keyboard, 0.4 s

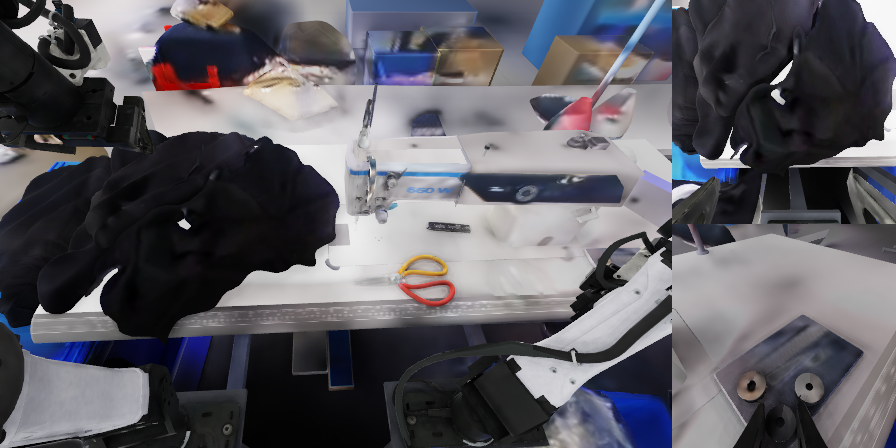R 568 543 338, 62 38 69, 74 0 -67, 20. L -288 255 343, -3 89 45, 100 1 4, 92. Camera 565, 1 76 65, 100 -2 0

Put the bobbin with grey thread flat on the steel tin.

R> z11
